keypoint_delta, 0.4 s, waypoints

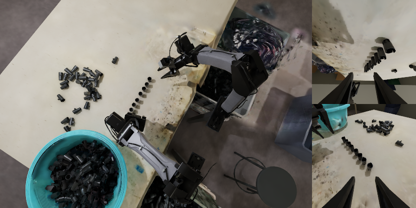R 32 738 306, -80 51 -32, -36 1 93, 46. L -90 744 67, 14 88 45, -96 1 27, 47. Camera 848, 0 98 18, 100 0 0

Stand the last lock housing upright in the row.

done
